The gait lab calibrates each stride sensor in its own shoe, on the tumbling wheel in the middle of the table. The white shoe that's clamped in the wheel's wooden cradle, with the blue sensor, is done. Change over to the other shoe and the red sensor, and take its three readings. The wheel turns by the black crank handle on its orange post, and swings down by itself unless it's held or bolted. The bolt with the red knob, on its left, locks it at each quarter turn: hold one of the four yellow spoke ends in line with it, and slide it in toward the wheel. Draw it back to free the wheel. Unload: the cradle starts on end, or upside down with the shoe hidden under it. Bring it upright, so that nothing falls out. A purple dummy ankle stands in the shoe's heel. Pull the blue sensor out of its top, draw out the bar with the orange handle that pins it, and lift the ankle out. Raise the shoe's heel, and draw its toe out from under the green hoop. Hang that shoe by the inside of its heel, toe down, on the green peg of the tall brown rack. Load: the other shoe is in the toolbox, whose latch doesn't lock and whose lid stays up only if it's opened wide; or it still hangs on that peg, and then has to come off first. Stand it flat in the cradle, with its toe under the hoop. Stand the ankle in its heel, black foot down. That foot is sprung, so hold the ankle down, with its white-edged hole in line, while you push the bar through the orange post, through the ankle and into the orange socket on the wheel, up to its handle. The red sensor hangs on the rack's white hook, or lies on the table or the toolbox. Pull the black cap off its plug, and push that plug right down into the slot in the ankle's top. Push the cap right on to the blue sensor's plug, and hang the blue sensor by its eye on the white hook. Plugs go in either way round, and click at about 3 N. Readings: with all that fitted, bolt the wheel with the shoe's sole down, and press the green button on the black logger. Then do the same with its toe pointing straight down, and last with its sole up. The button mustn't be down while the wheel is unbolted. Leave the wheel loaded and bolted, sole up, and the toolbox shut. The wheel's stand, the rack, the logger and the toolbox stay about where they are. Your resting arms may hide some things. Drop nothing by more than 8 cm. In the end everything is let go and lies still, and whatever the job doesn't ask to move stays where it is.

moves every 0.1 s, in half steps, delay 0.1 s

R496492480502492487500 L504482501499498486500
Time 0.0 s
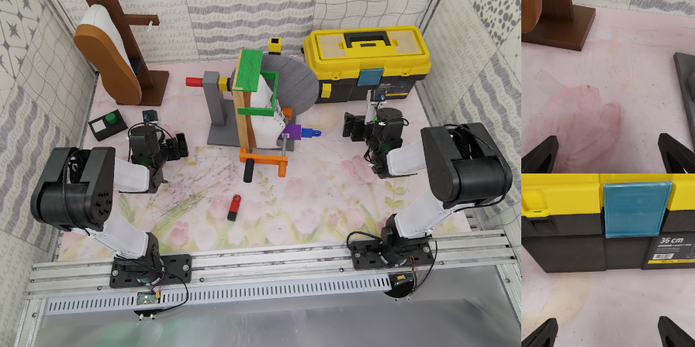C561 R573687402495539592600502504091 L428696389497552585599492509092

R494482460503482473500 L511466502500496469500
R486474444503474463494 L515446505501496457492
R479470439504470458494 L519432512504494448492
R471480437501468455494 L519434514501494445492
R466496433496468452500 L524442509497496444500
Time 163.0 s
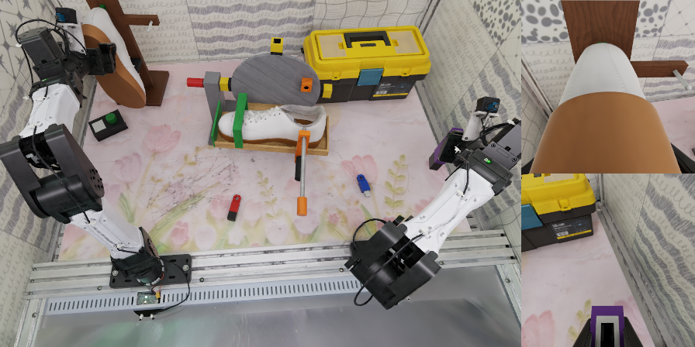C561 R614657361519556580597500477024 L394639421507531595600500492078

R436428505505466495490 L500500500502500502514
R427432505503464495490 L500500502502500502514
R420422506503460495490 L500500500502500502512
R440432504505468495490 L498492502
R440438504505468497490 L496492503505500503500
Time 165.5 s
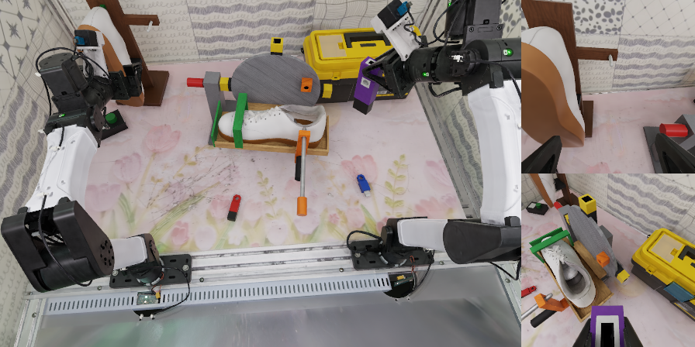C561 R553616374444560557570496572024 L418634397512529595599491490086

R449468492505468505490 L546526466487490484492
R438462494505460505490 L563532457484492483500
R452468494505468505490 L544526467487492486500
R453472491506468507490 L538522466487490484495
R451474488504466507490 L539528463485490485495
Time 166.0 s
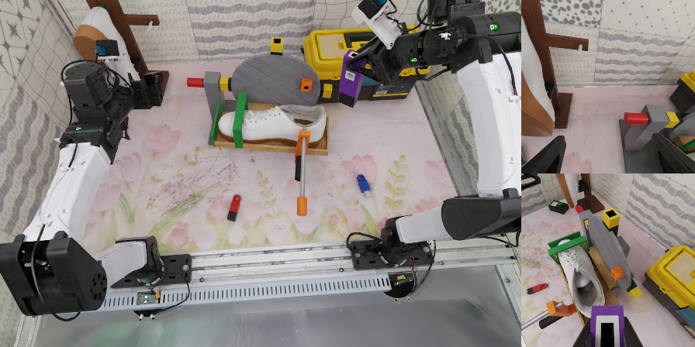C561 R545614376436561547557497582024 L431635390516530594598483489078

R441470490504460507490 L558534454482492481500
R453472489504466507490 L540528465485492487500
R456478486504466509490 L534528465485490487500
R458478482502464510490 L535532462483488485500
R448476484502460510490 L553534450482492483500
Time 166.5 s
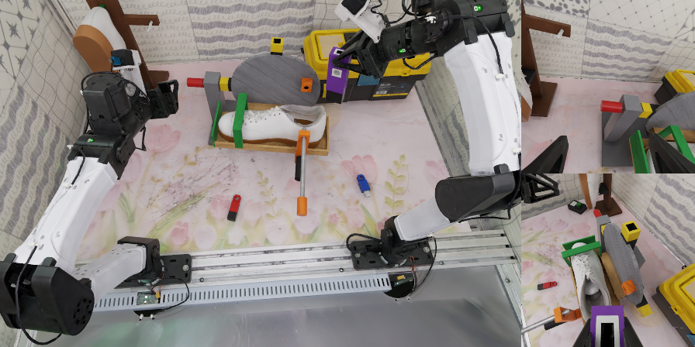C561 R537613377429561535543499590024 L443637383519532593596474489074

R458476484502466510490 L535528462485492487500
R461484479500466510490 L527528462485490487491
R462484475500464512490 L530532459483488487491
R454482477500460512490 L550534447483494485500
R463482477500466512490 L531530461486492491500
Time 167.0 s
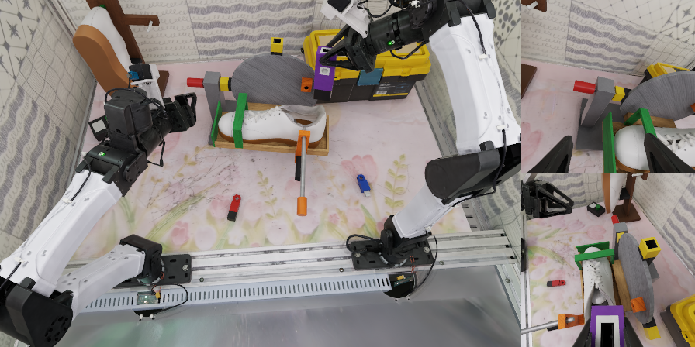C561 R530613379423560522527500596024 L456638374526534590592464487066

R471496477498472513490 L521530461486488491500
R478508474498476511490 L524532458485488489500
R479518476498478511490 L542534445485494487500
R481512477500482510490 L523530461486492491500
R486494480502486512490 L517528462486488491493
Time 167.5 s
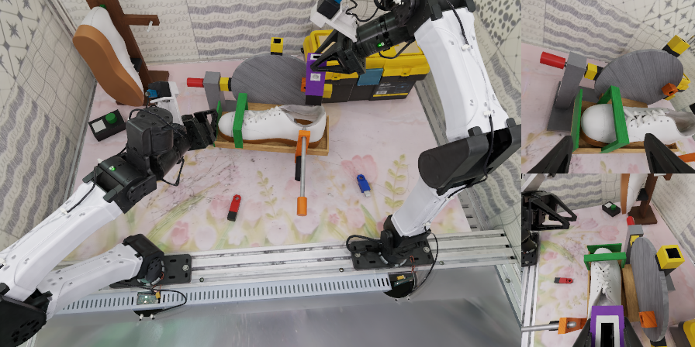C561 R526618378421560511516503599024 L468641364534535588588455484066

R488476480507488513490 L522530457486488491493
R490470480507490513490 L539532441485494489500
R491470477505490513490 L518530460488492492500
R491472477502490512490 L511528463488488492500
R493474477502492510490 L514528458490488492500
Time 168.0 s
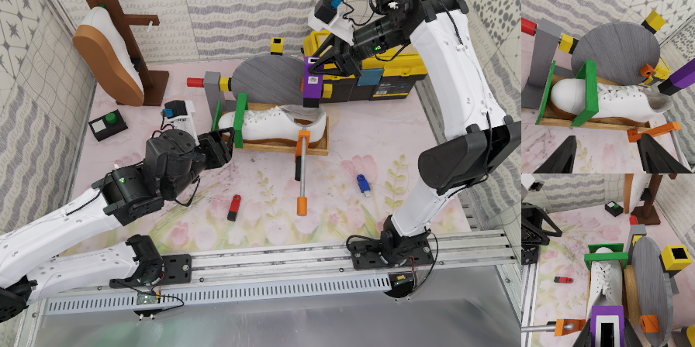C561 R525619378419558509513502599024 L478643354540536584582446484060

R496480482502494508490 L533528442490494490500
R497484486 L516528460491492494500
R500490492 L511526465493490493500
L514528460493490493500
L531530443492496491500
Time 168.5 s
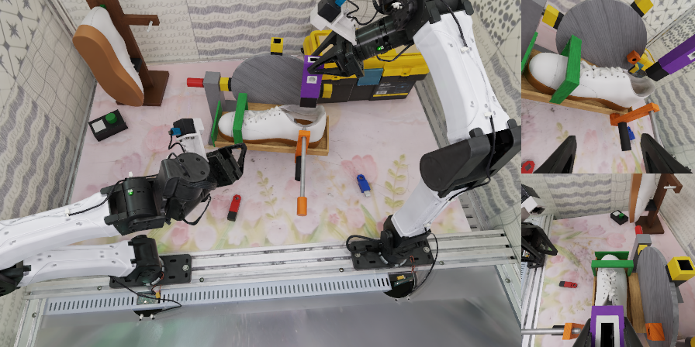C561 R524616376417555507509501600024 L486644343547534581575436484060

L517524462494492493500
R501502504 L514526467494490493500
R501504504 L517522462496492489500
R501504504 L532520445495498485500
R501504504 L521514463498496488500
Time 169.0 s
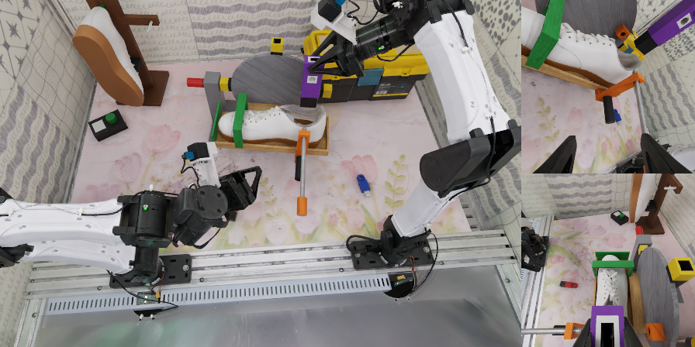C561 R525616375416555507509501600024 L494648330554534577569430483060

R501504504 L519512465497494486500
R501504504 L523512461497494484500
R501504504 L535514442496500480500
R501504504 L523514461497498486500
R501504504 L520512467497496484500
